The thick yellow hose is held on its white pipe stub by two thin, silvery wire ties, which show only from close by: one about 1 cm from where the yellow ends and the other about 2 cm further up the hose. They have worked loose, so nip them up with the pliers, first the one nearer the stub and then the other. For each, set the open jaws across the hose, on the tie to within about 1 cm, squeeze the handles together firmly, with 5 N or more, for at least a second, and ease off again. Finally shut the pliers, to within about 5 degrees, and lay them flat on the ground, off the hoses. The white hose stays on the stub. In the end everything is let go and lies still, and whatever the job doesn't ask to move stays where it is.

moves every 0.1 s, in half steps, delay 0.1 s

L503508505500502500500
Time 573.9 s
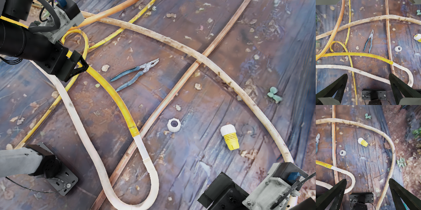C570 R541609246532588535576498436093 L447609324531589535576499435092

L507516510498504501500
L514536522499508503494
L522550533501512504494
L529578543497518507489
L533594550497522507492
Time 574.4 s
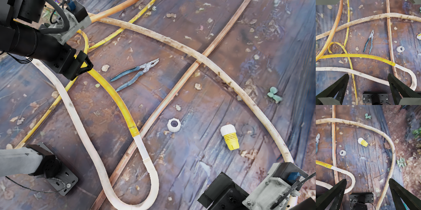C570 R541609246532588535576498436093 L449616328530589534575500434085

L534606552496522505488
L534610552496522505491
L532612553497520502488
L530614552498518501492
L526616550498518501488
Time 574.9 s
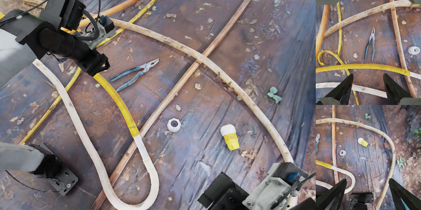C570 R541609246532588535576498436093 L456639341530591530567503426066

L526616547498518501491
L524616544497516502488
L524616540497516502492
L519600533498516501490
L516586525498514501494
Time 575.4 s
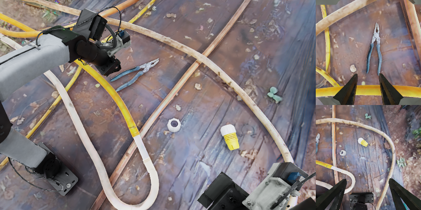C570 R541609246532588535576498436093 L461664352530591528561504421047

L511558517498512501500
L508542512499510498500
L506522506501508497500
L504510502501506497500
L503504501
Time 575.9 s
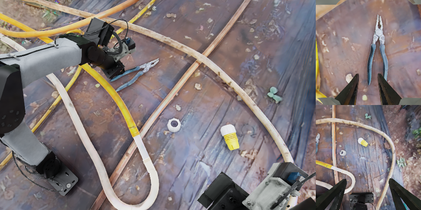C570 R541609246532588535576498436093 L463674354529592526557505418043

L504502502
L504502502
L504502502
L503504501
L501504502
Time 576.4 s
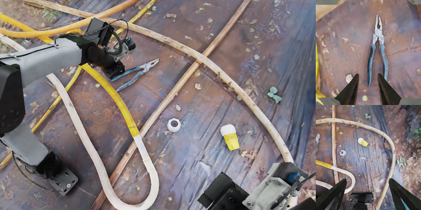C570 R541609246532588535576498436093 L463674355531592526556505417043

hold
hold
hold
hold
L501508502498500501500
L501518502496500501500
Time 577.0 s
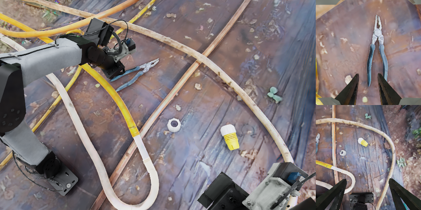C570 R541609246532588535576498436093 L463675355531592525556504417043

L498538501492500503500
L499550503491500504500
L499550503491502504500
L499544503491502504500
L502528506
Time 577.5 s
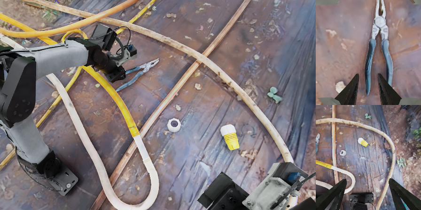C570 R541609246532588535576498436093 L462686353528595517555499417043

L505516511498500501500
L504516509
L502518506495500503500
L499520503495500503460
L500522500495500503460
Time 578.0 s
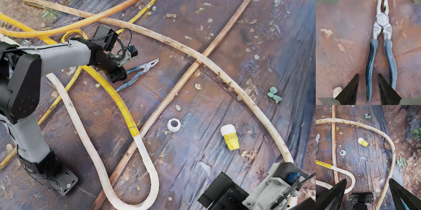C570 R541609246532588535576498436093 L463687355529594518555499416030

L498520494495500503482
L498518494493498504488
L498514494495498503488
L498510494495498503488
R498504501501496502460 L502500496498500501490
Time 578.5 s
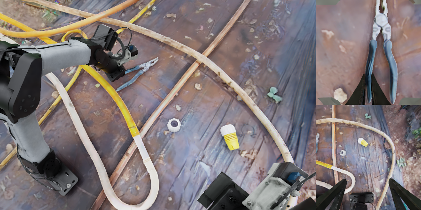C570 R541609246532588535576498436093 L463687355529594518555499416013

R498506504502494503460 L506490501501500502490
R496508505503490505476 L517460508508502497490
R496508508506486506495 L529430515517504493490
R494510509506484506500 L540392514524510493490
R493512512506480506500 L555352514532516494490
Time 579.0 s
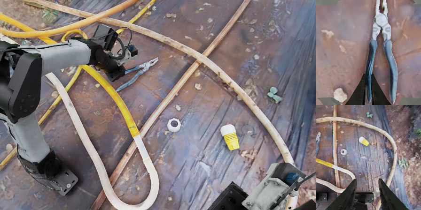C570 R540611246528589537578501438048 L463686354528594517554499416013

R492512513507478507500 L568312515544524495490
R493512514509478506500 L571286520553528496490
R492514517510476508500 L550280510555526504490
R492514517510476508500 L530286502555524511490
R493514519512474507500 L501298497555518519490
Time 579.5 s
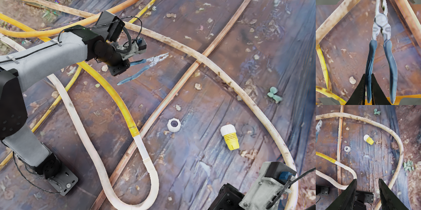C570 R539614247519589542584507446048 L471660351527592527538516409013

R492516520512474507500 L483304497557514525490
R492516520514474507500 L459314496556506530490
R492516520514472507500 L443322494555500533490
R492516520514472507500 L424336490552492535490
R491516523514472507500 L412344486550486536490
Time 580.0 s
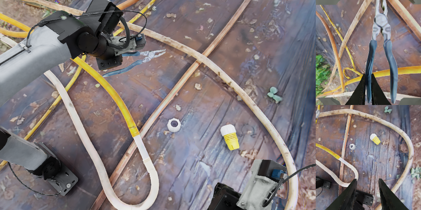C570 R537618248509588547589514457048 L465639347511590542525538411013

R488516522517472508500 L405364476544476531490
R488516522519472507500 L405380469538470525490
R488516522520470508500 L423412460527462508490
R488516522520470508500 L441436455520454494490
R488518522520470508500 L473464451512452478490
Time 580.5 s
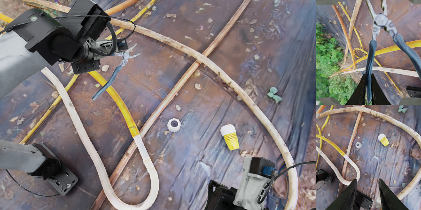C570 R535623251494584553593524472048 L447627337484586548525551418013

R485518522522470507500 L492484448504454469490
R485518522522472507500 L508500447497456463490
R487518520524472508500 L518510440490458459490
R488518522524474508500 L528512436486458457490
R488518522526474507500 L531510434483460456490
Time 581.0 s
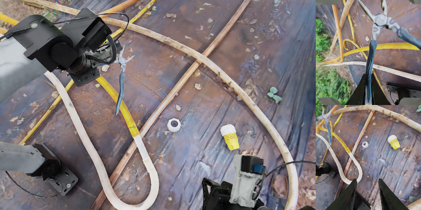C570 R532628253481580558594532487048 L447632329485592537549540422013

R488516522526474507500 L535506434481460457490
R488516522528476506500 L539506431480460458490
R487518520528476506500 L539502429477460462490
R487518520528478506500 L538502427476462463490
R489516519528478506500 L539498429472462465490
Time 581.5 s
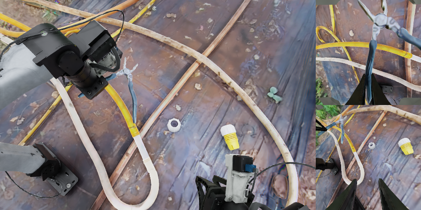C570 R528635255466571562592539505048 L453640316497599516573513433013

R489516519529480507500 L541496428471462467490
R489518519530480506500 L542492425469462468490
R489518519529482505500 L540492423466462470490
R489516519529482505500 L539486421465462473490
R490516518529484505500 L539482421464464474490
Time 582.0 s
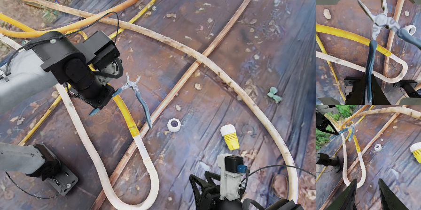C570 R525640257455561565588544520048 L460644304510599495587489452013

R489518517528486506500 L539478421462464475490
R489518517527486504500 L537476421461464478490
R489516517528488503500 L537472421458466480490
R488516518528488503500 L537468421456466481490
R487516516528488503500 L537464421457468483490
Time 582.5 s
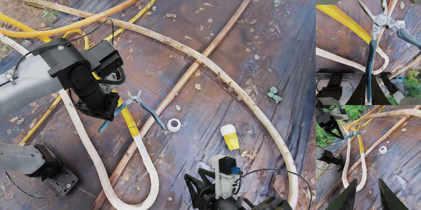C570 R523645258446553566583546531048 L465645293520595475593473475013

R488516518526490502500 L535462422456468484490
R489518517526490502500 L532458421452470486490
R487516516526492502500 L530456423451470487490
R484516515524492501500 L532452424452472489490
R484514515523492502500 L530450425453474490490
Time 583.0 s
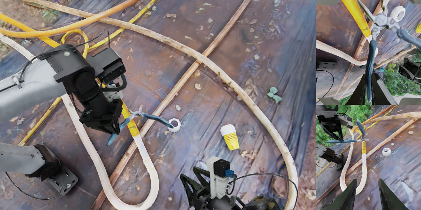C570 R520651259441544568580545540048 L471643282531584455594467503013

R487514516523492502500 L527448432456478491490
R487516516521492503500 L523450437458480491490
R485514514520494501500 L518452447466484491490
R486512512519494500500 L514456455473488492490
R489510512519496500500 L510460465482494490490
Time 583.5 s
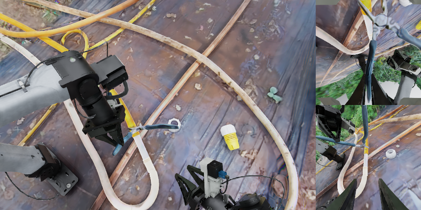C570 R517655260436537567576544548048 L475640273538572442593471524013

R489512512517496501500 L506464470488496489490
R493506512514498500500 L504466473492498488490
R498500511512498500500 L502468477495500489490
R499498510511500498500 L504468481497502488490
R499498510509500499500 L504468481497502488490
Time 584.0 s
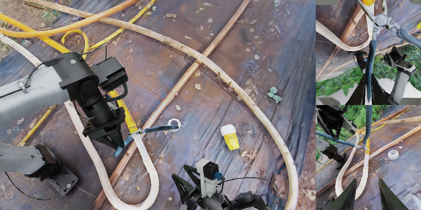C570 R515657260434534567575542552048 L475638271540568439592472529013

R499496510508500502500 L503472483498502489490
R499496510508500502500 L503480491500502493490
R501496509507502500500 L502490496
R502496506 L503496501
R502496503 L501496502
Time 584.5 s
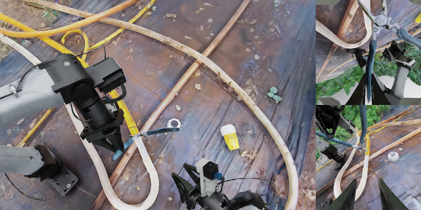C570 R515657261434532568575541553048 L476635269542566438591469528013

L501496502
L502496503
L502496503
L502496503
hold
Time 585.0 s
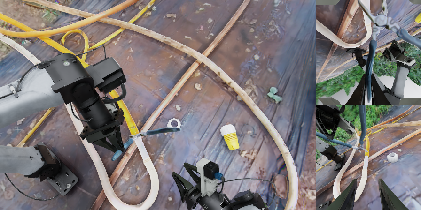C570 R515656261435531569575540553048 L476635269542566438591468528013

hold
hold
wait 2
R492494510 L492508496502502496490
R487488520 L485514491506504491490
R474470544 L469528482512508485490
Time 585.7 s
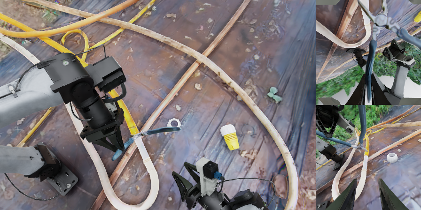C570 R515657262435532569575538554048 L476635269543566438590467527013

R466454561496502505500 L457542475516510480490
R460444570493504512500 L463544484511508488490
R459444568488508518500 L474538493504504495490
R461450557485510524500 L490536507499500503490
R463454549482510527500 L495536515496496508490
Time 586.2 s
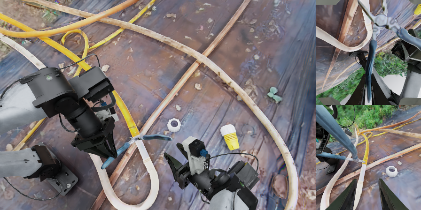C570 R508650276435534568576528559048 L471638266547566441588456520013

R471466536482510527500 L502538521492494513490
R477474527484508523500 L504546524488494515490
R479480523486508519500 L505544526488494515490
R478482524488506515500 L507538524490494514490
R476482525489504512500 L503530519494496509490
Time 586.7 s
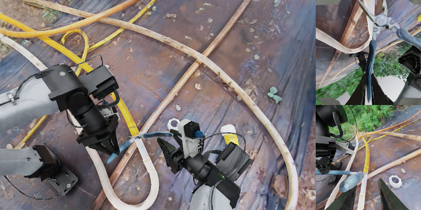C570 R504645285435532569576534556048 L471643268544566439590463524013

R478486524488504510500 L504522517494496506490
R486492519489506509500 L503514515
R492494513490506507500 L503514512
R496498505489506505500 L502510511
R498498501492506503500 L502510511
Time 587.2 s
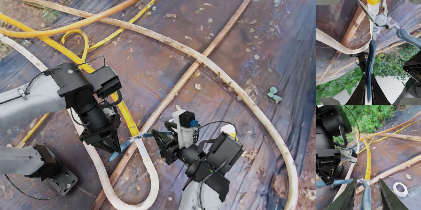C570 R500643289433531568574540554048 L472645269543566438590466526013

R503498501494504499500 L502510511
L502510511
L501508509
R503496501 L501506504
R503496501 L499504503
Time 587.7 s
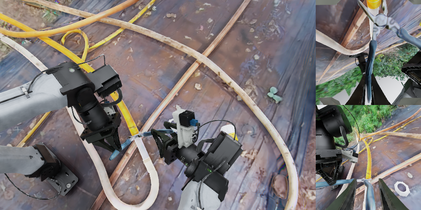C570 R500644289434532568574541553048 L472646271543565438590466527013

R501494502
R501496502
R501496502
R501496502
R501494502
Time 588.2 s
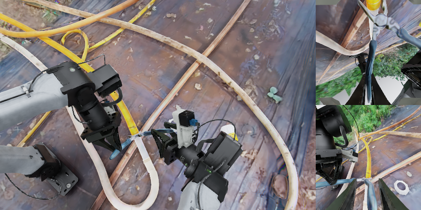C570 R500644289435533568575542552048 L472646271543565438590466527013

R501494502
R501496502
R501496502
R501496502
R501496502
R501496502
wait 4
R494498499503502498500 L500502500
R489496495504502495500 L503502501499498503490
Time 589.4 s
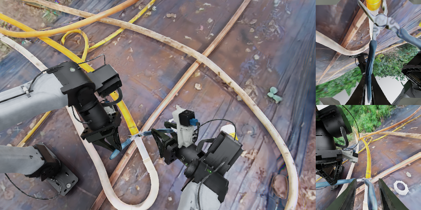C570 R500642290435533569575540552048 L472646271543565438590466527013

R478500485503504493500 L504502502497498507490
R467514476498506494500 L508500504497496509490
R461522473494506499500 L513498508497494509490
R457522471492502505500 L516496513498494508490
R461522473489498512500 L515496512500494507490
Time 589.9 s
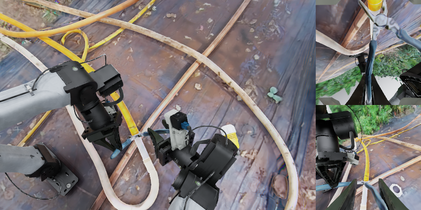C570 R498639289442534574582525552049 L472646271542565437591469528013

R450520471490488521500 L520494516501492504490
R441518469490482528500 L525492520501492502490
R435518466491478530500 L529492522503490501490
R429516465492476532500 L530490523502490499490
R425514463491474534500 L531490525503490498490
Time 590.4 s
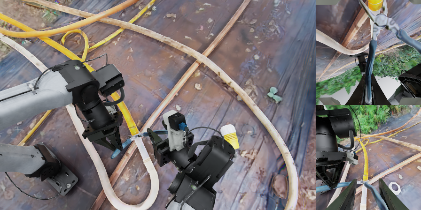C570 R498639289444536575583525550049 L473646271541565436591470527013

R420514462493470536500 L534490526503490498490
R416512460492468539500 L536488529504490495490
R409512457491466542500 L537488531506490494490
R409512457491466542500 L537488531506490494490
R409510457491466542500 L537488531506490494490
R409512457491466542500 L537488531506490494490
R409512457491466542500 L537488531506490494490
R409512457491466542500 L537488531506490494490
R409512457491466542500 L537488531506490494490
R410512458491466542500 L537488531506490494490
R409512457491466542500 L537488531506490494490
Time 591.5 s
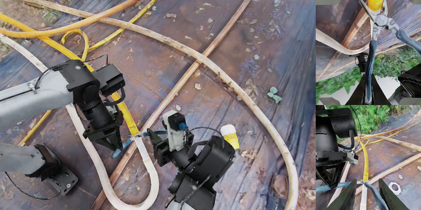C570 R498639289444535575583525550049 L473646271541566436591471528013

R410512458491466542500 L537488531504490492490
R410512458491466542500 L537488531504490492490
R409512457491466542500 L537488531506490494490
R409512457491466542500 L537488531506490494490
R410512458491466542500 L537488531504490492490
R420512462491468542500 L532488527504492492490
R430514467490470540500 L528488525504492492490
R453516476488474537500 L521490517504494492490
R474520486487480535500 L511490509506496491490
R472518487493482533500 L512490511506496491490
R487518492494488528500 L506492506504498492490
R501516497494492520500 L500492500504498492490
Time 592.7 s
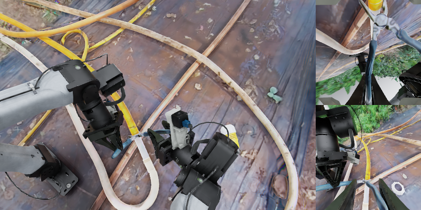C570 R498640289439535571579533552049 L473646271541566436591470528013

R508516502494494516500 L496492498504500492490
R513510501496496512500 L497486495506500494490
R514504503498498508500 L496482493506500494490
R512502507502500506500 L494482499506500494490
R507504510 L493482504504500495490
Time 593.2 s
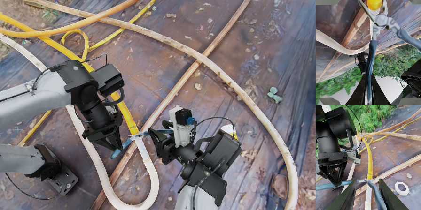C570 R498639289435534568576539552049 L473645271542566437591468527013

R505514511499500506500 L493490507
R499522510496500508500 L494496509
R501526509496500508500 L496500508504502495490
R498530508496500508500 L496504505
R494534506494500509500 L495508503
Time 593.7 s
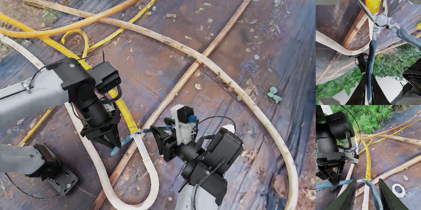C570 R500639291436533570577536553049 L472645273543566438590466527013

R494534502492500510500 L494508499
R492538496489500512500 L494506499
R493540493488498510500 L496506498
R493540493489498509500 L496506498
R493538493489498509500 L496506498
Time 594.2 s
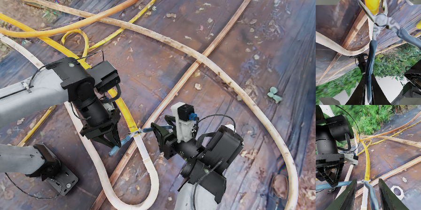C570 R500639293437532570577536553049 L472646273544566438590466527013

R493534493491498508500 L496506498
R493530493493498507500 L496506498
R494520494496498505500 L496504498
R495508496
hold
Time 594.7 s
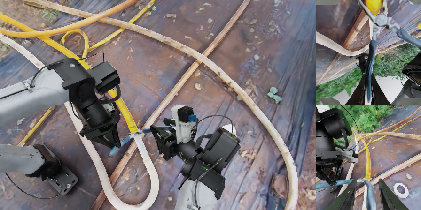C570 R499643292435533568575541551049 L471646273543565438590466527013

hold
hold
hold
R496498498502502496500 L501498502499498503490
R491496494503502493500 L503498501
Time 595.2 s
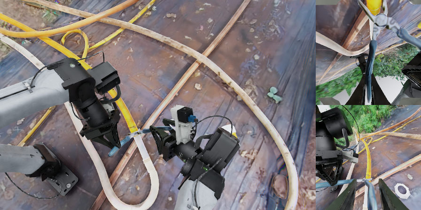C570 R499643292435532568575541552049 L471646273543565438590466527013

R482490488503506491500 L507498503497496507490
R477478484506508487500 L511498505495494511490
R472474480505508489500 L515496509497494509490
R471478481501504494500 L520490513498494508490
R473480482 L520492513498492508490
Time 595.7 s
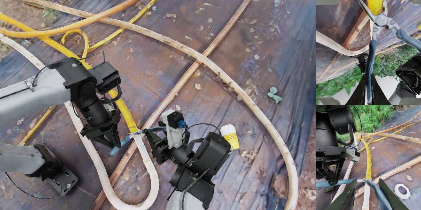C570 R495644290439535571579532553049 L471646273542565437591468527013

R464478481499492513500 L524490518501492504490
R454476478500486519500 L528490520500490500490
R446474476501482523500 L531488522500490500490
R442472474500480526500 L534486523501490497490
R438472471500478526500 L535486525501490497490
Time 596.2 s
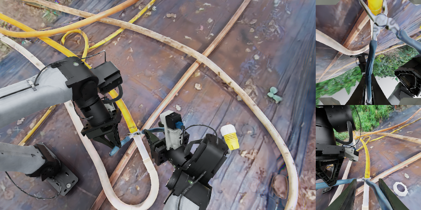C570 R495644289441537572581530551049 L472646273541566437591470527013

R433470470501474528500 L536486526501490494490
R426468467502472532500 L539484527501490494490
R422468465501470535500 L541484530503490493490
R419468465501468535500 L541484530502490492490
R419468465501468535500 L541484530503490491490
R420468466501468535500 L540484529503490491490
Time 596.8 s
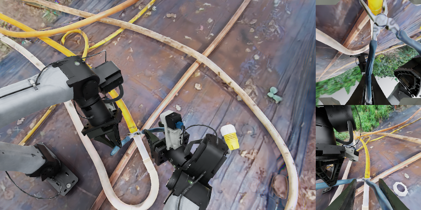C570 R495644289441536572581530551049 L472646273540566436591471528013

R420468466501468535500 L540484529503490491490
R420468466501468535500 L540484529503490491490
R420468466501468535500 L540484529503490491490
R420468466501468535500 L540484529503490491490
R420468466501468535500 L540484529503490491490
R420468466501468535500 L540484529503490491490
R420468466501468535500 L540484529503490491490
R420468466501468535500 L540484529503490491490
R422468465501468535500 L540484529503490491490
R420468466501468535500 L540484529503490491490
R430468470500470533500 L536484526503490491490
R439470473500472533500 L533484524503492491490
R460472483498478530500 L525486517504494492490
R481476493497482528500 L517486511504496492490
R499478503498488526500 L511488505504498492490
R515480509500494519500 L503488501504500492490
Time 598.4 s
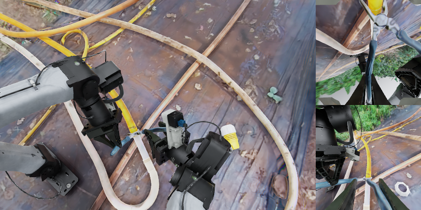C570 R496644289438536569578535552049 L472646273540566436591471528013

R515478509503496512500 L502488499504500492490
R521474510503500505500 L501486497504500492490
R526468514 L498482494504500492490
R522466519 L497478499504500492490
R520466523507504496500 L496476505503500493490
